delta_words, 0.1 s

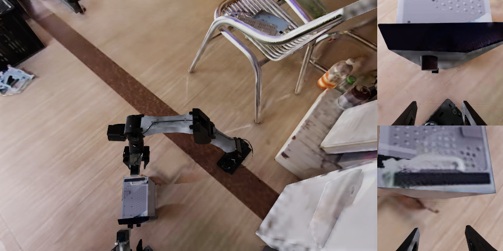R -225 819 191, -11 83 -55, -98 -17 -6, 59. L -207 811 -98, -3 82 57, 100 -1 6, 58. Camera 971, 0 90 43, 100 0 0

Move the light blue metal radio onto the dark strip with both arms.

R right 2 up 1 near 2 tipnear 1 tipright 1 open 1 L right 0 open 1
